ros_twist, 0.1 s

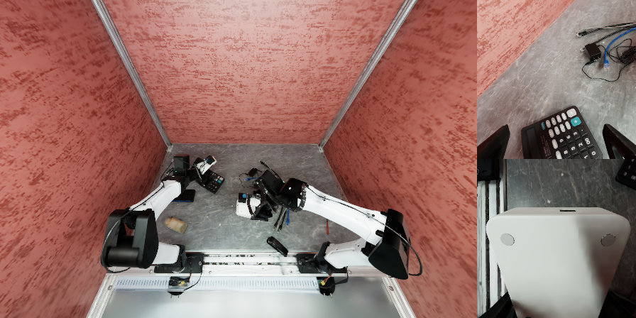R 183 -11 160, 0 48 -88, 100 -4 -2, 69. L 394 200 166, 63 -55 -54, -75 -60 -26, 92. Camera -54 59 800, 64 -1 -77, 0 -100 1

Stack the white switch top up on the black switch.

right_twist: {linear: {x: 0.009, y: 0.003, z: 0.126}, angular: {x: 0.70, y: 0.01, z: 0.02}}
right_gripper: {position: 0.054}
left_twist: {linear: {x: -0.076, y: -0.092, z: 0.109}, angular: {x: -0.62, y: -0.09, z: -0.31}}
left_gripper: {position: 0.092}
